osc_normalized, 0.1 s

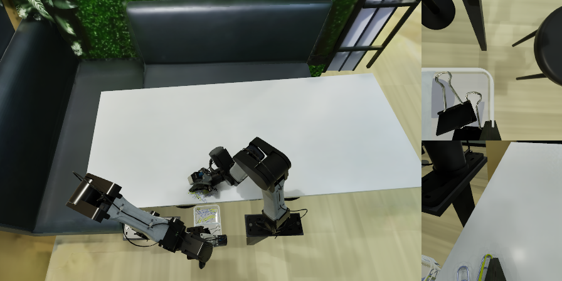R 142 79 12, -31 87 -39, 94 33 -2, 0. L -59 24 -3, 1 -43 -90, -100 -4 1, 2. Camera -134 -10 965, 46 1 -89, -2 -100 -2

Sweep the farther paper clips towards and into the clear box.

[-0.034, -0.002, -0.003, 0.000, 0.000, 0.000, 1.00, 0.024, 0.025, -0.017, 0.006, -0.005, 0.001, 1.00]
